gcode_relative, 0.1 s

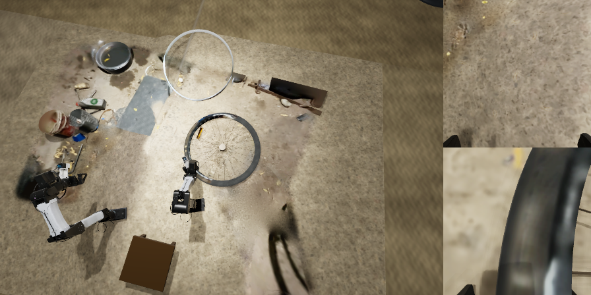R 315 -311 16, 54 26 -80, 40 -92 -3, 66. L 278 353 314, 48 1 -88, 1 -100 0, 95. Camera 63 -556 1414, 25 -3 -97, -12 -99 0

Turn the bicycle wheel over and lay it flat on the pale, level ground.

T1 G91 G1 X1.3 Y0.4 Z-2.0 A0.0 B0.0 C0.0 S65.7
